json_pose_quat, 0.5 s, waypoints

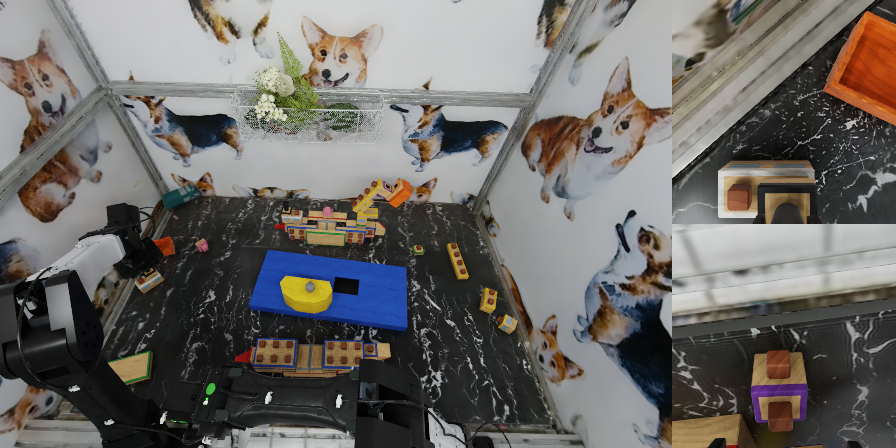R 83 107 72, 24 -1 -97, 14 99 2, 52. L 398 480 89, 31 36 -88, 75 -66 0, 18. Camera -49 -51 803, 65 0 -76, 2 -100 2
{"right": {"position": [0.083, 0.107, 0.072], "rotation": [0.121, 0.071, 0.990, 0.001], "gripper": 0.052}, "left": {"position": [0.398, 0.480, 0.089], "rotation": [0.101, -0.882, -0.402, -0.223], "gripper": 0.018}}

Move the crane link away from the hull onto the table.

{"right": {"position": [0.085, 0.107, 0.069], "rotation": [0.131, 0.053, 0.990, -0.006], "gripper": 0.051}, "left": {"position": [0.399, 0.482, 0.095], "rotation": [0.105, -0.877, -0.406, -0.234], "gripper": 0.000}}
